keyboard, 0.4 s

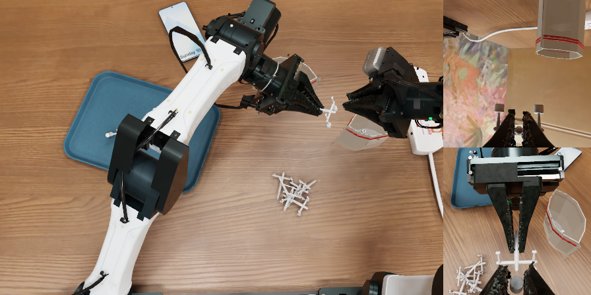R 222 651 302, -72 63 30, 43 6 90, 8. L 173 716 320, 84 41 -37, 39 3 92, 4. Camera 900, 0 95 32, 100 0 0

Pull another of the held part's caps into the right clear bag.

R> d32 f35 w8 x8 L> x4
